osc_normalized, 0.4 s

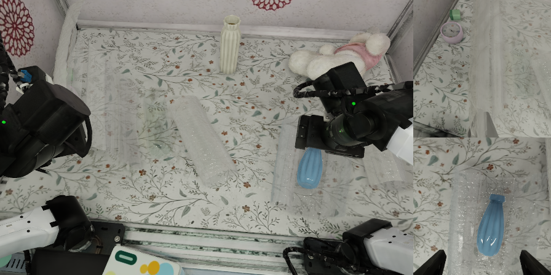R 219 -223 154, 38 -3 -93, -11 -99 -2, 82. L 151 290 242, 67 17 -73, 30 -95 5, 4. Camera -121 3 692, 52 4 -85, 8 -100 0

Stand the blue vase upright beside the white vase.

[-0.077, -0.047, -0.016, 0.000, 0.077, -0.040, -0.78, 0.000, 0.000, 0.000, 0.000, 0.000, 0.000, 1.00]
